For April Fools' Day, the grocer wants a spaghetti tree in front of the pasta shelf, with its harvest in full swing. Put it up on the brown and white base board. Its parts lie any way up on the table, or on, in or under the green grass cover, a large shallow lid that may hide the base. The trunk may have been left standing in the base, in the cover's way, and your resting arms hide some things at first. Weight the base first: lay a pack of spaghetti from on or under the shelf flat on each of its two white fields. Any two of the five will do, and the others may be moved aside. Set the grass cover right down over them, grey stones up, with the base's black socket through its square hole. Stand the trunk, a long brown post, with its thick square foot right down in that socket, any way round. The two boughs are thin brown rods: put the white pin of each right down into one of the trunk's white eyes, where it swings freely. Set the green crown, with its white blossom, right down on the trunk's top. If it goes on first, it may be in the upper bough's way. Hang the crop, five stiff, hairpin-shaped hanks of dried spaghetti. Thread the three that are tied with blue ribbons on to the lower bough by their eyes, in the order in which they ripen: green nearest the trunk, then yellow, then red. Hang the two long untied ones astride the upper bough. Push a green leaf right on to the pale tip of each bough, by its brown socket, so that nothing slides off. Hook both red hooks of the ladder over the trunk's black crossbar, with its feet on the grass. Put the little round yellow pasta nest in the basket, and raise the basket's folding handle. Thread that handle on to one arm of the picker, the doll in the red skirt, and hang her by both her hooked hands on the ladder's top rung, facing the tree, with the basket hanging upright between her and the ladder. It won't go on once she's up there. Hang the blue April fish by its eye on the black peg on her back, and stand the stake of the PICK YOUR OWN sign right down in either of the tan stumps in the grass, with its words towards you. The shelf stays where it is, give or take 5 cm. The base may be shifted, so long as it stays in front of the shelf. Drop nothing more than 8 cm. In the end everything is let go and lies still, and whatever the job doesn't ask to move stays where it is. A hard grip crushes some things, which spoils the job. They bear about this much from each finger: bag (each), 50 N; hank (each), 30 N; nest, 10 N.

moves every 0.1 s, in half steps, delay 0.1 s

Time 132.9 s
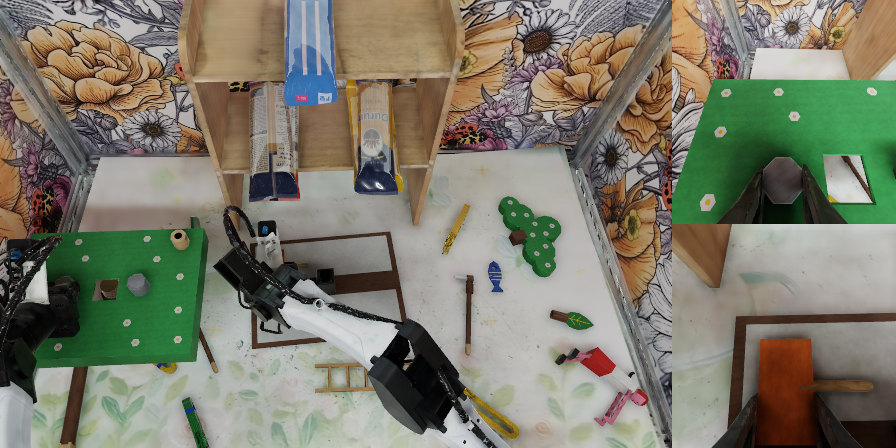C558 R471731364494577563600500510043 L397683334496562578600501505028

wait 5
R496476495501500502500
R491456492502500503500
R482442476505496506500
R472426463508490511500
R474430442510486513500
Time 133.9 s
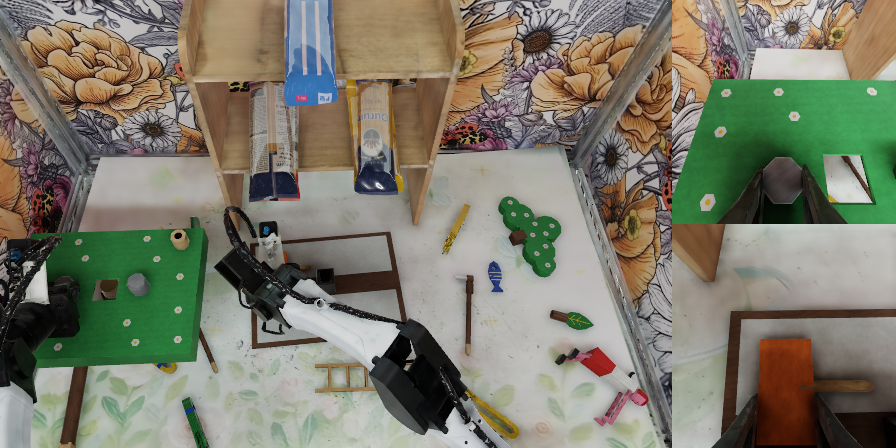C558 R473730362496579562599497510043 L397683334496562578600501505028

R468432427512482516500
R461440442513484518500
R461448444513484518500
R464454445512484516500
R474460442511486514500
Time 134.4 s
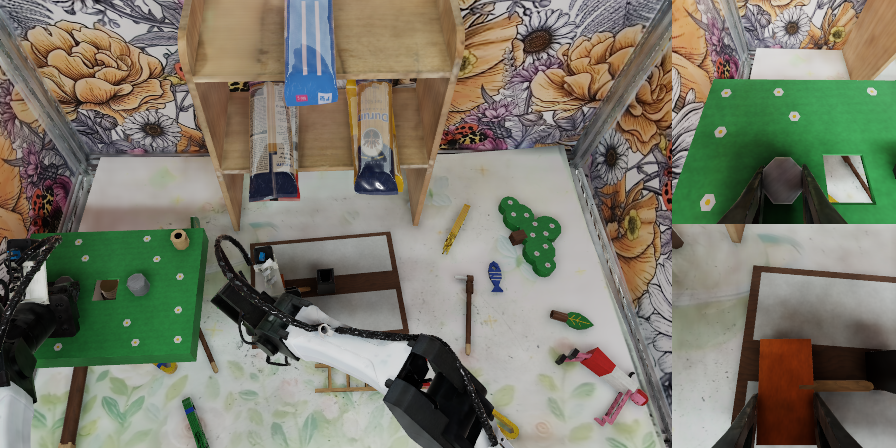C558 R474726346491579561598496519043 L397683334496562578600501505028

R472456439511486514500
R468452434512484516500
R469454428510484517500
R470456427510484517500
R470456427510484517500
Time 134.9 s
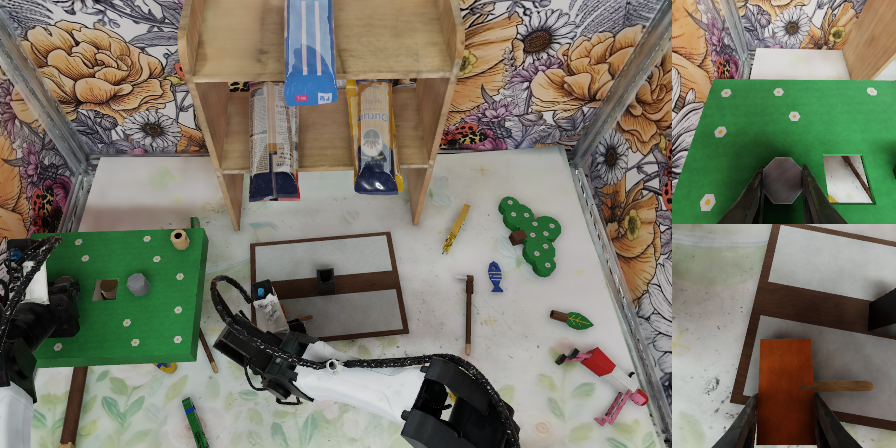C558 R476726330487580559595494530043 L397683334496562578600501505028

R469458428509486516500
R465458426510484517500
R460458427510484520500
R465460446510490520500
R465476466508494521500
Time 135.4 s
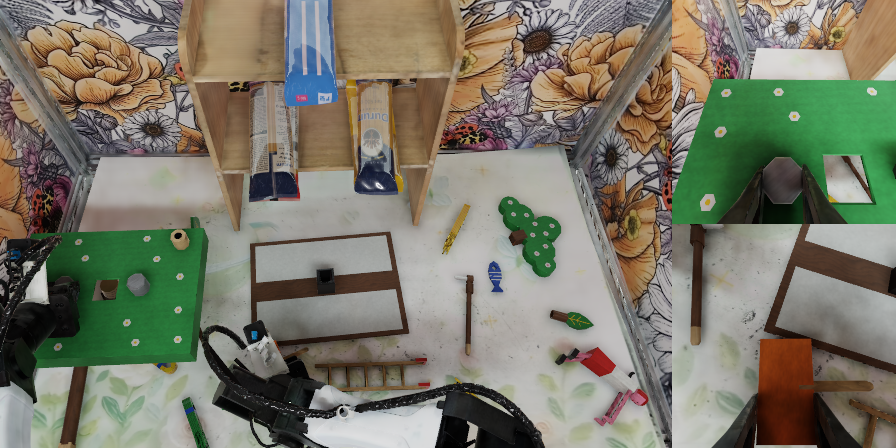C558 R475724312479580556590494542043 L397683334496562578600501505028

R466494481507496520500
R472496493506500518500
R473500500506502515500
R471502504506502515500
R474508505505502514500
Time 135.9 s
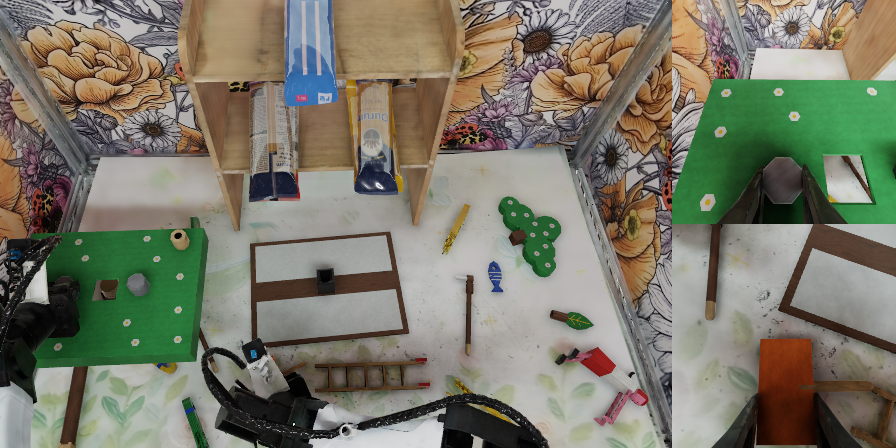C558 R475726307475579556589496546043 L397683334496562578600501505028

R477510502506502511500
R475512504506502511500
R474516505504502509500
R474514505504502509500
R478518504503502508500
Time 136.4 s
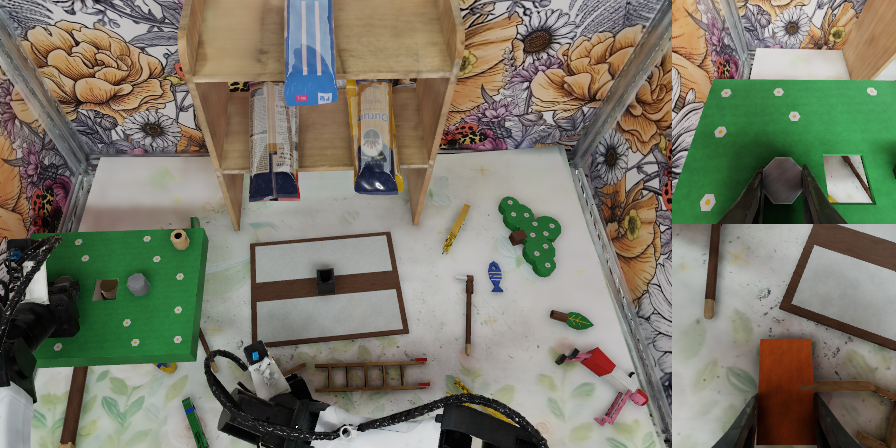C558 R475728307474578556589497546043 L397683334496562578600501505028

R482518503504502505500
R484522502
R482520503504502505500
R482516503504502505500
R478508504503502508500
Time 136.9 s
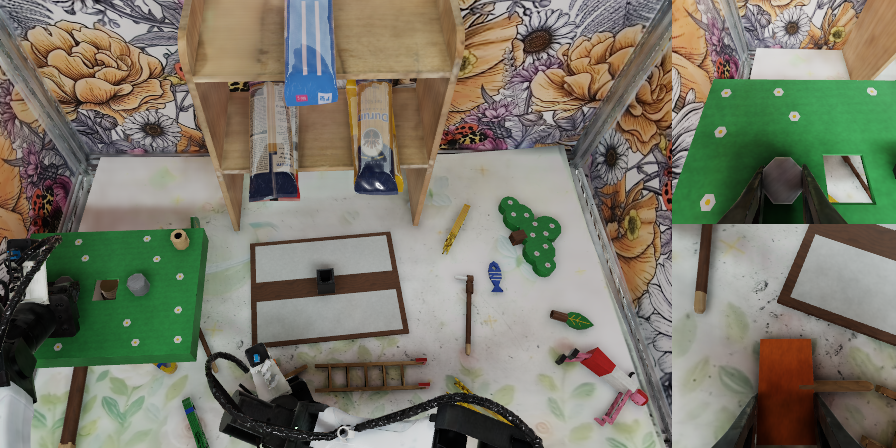C558 R475730307475579556589496546043 L397683334496562578600501505028

R478506504503502508500
R478506504503502508500
R478506504503502508500
R480504503503502508500
R484500502504502505500
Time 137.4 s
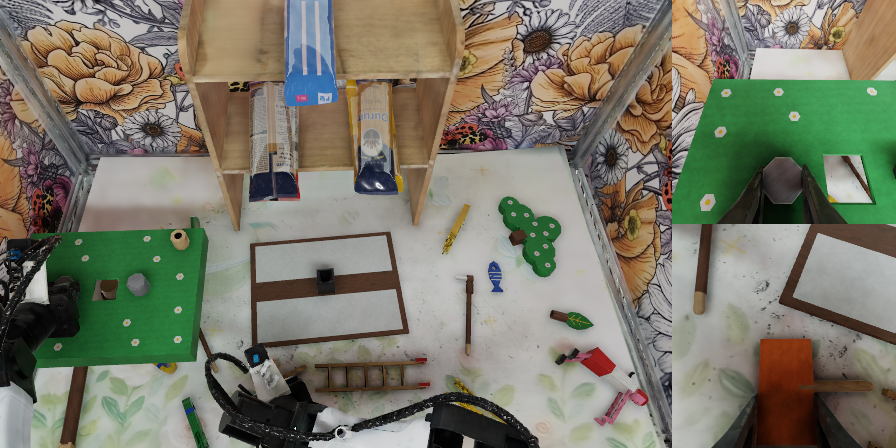C558 R474731307474578557589497545043 L397683334496562578600501505028

R490500500
R494500502
R498498501
hold
R501500502500500500522
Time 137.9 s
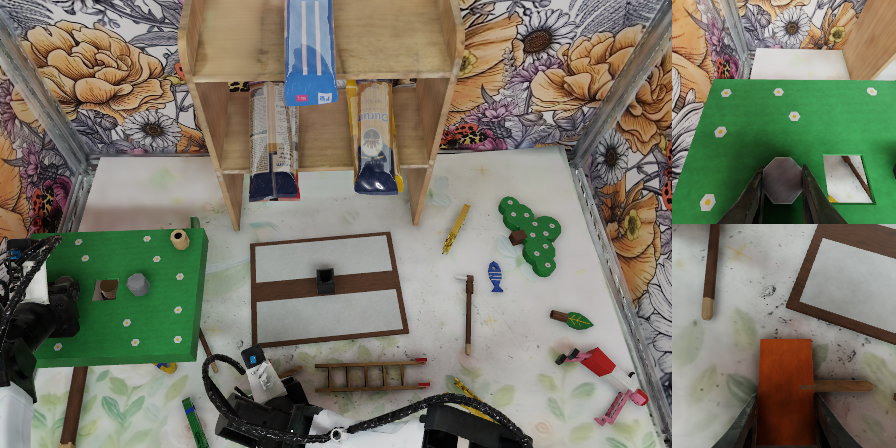C558 R472732307473577558589498545043 L397683334496562578600501505028

R501500502500500500522
R501500502499500498514
hold
hold
hold
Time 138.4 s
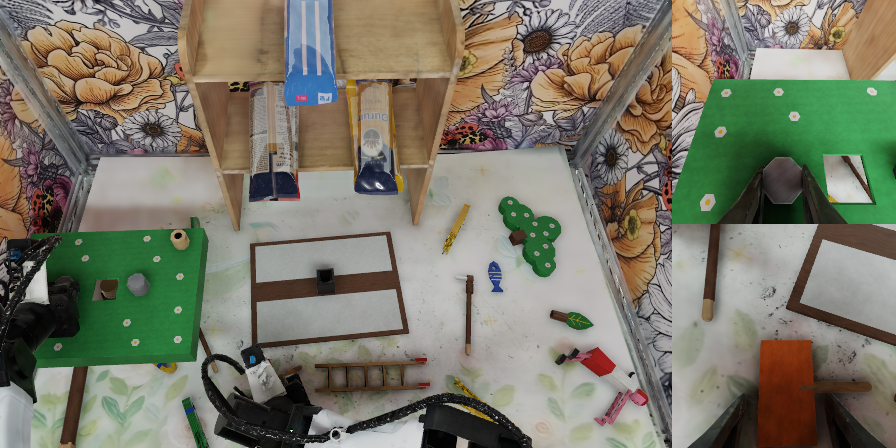C558 R472731307473577558589498545064 L397683334496562578600501505028

hold
hold
hold
hold
R519486486499502496500
R535474474498506491500
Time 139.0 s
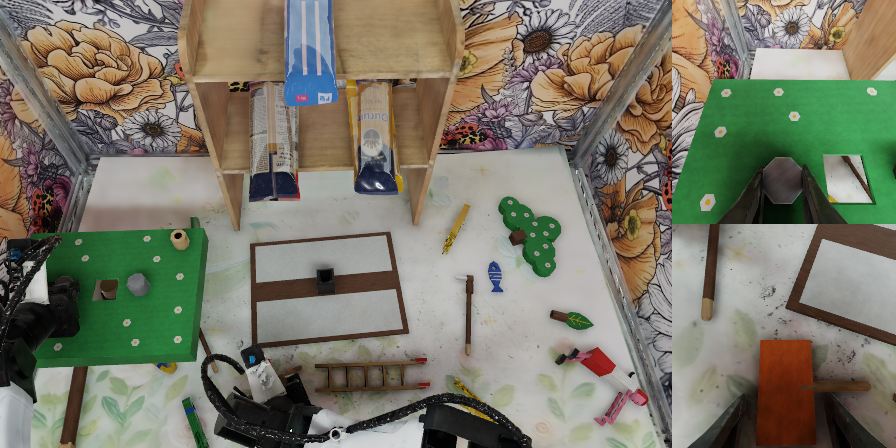C558 R472731307473577558589498545064 L397683334496562578600501505028

R537448470504506495500
R532424466509504498500
R534398499522506509529
R544386532531510512529
R565386564537518512516
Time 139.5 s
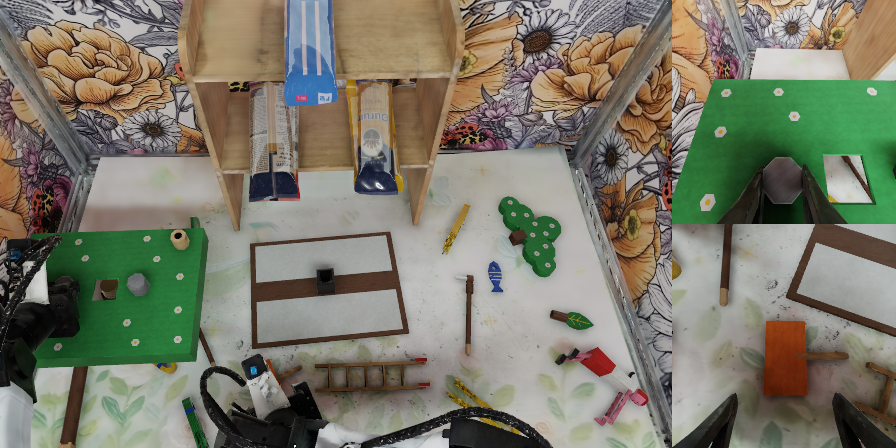C558 R476723301474577559589496545085 L397683334496562578600501505028

R578388587541522512500
R586386598544524512500
R584384599545524514500
R579378596546522515500
R578376594546522515500
